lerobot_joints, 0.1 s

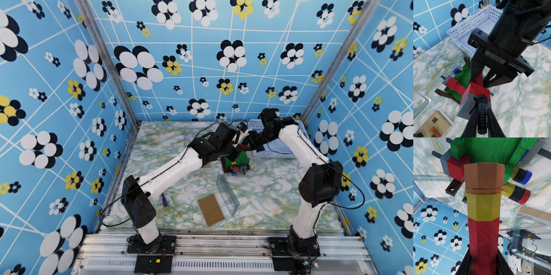R joints 14 110 104 -69 -40 80, 376 -98 213, 6 66 -75, -86 -35 -38, 26. L joints -49 97 96 -39 0 -1, 328 -59 284, 52 -57 -64, -74 -68 0, 9. Camera -124 65 896, 64 1 -77, 1 -100 0
{"right_j1.pos": 14.2, "right_j2.pos": 109.6, "right_j3.pos": 104.0, "right_j4.pos": -68.8, "right_j5.pos": -39.7, "right_j6.pos": 80.2, "right_grip.pos": 27, "left_j1.pos": -48.7, "left_j2.pos": 97.2, "left_j3.pos": 96.4, "left_j4.pos": -38.7, "left_j5.pos": 0.2, "left_j6.pos": -0.8, "left_grip.pos": 9}

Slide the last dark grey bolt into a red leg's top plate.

{"right_j1.pos": 14.2, "right_j2.pos": 109.6, "right_j3.pos": 104.0, "right_j4.pos": -68.8, "right_j5.pos": -39.7, "right_j6.pos": 80.2, "right_grip.pos": 0, "left_j1.pos": -48.3, "left_j2.pos": 97.1, "left_j3.pos": 95.3, "left_j4.pos": -37.7, "left_j5.pos": 0.7, "left_j6.pos": -0.4, "left_grip.pos": 0}
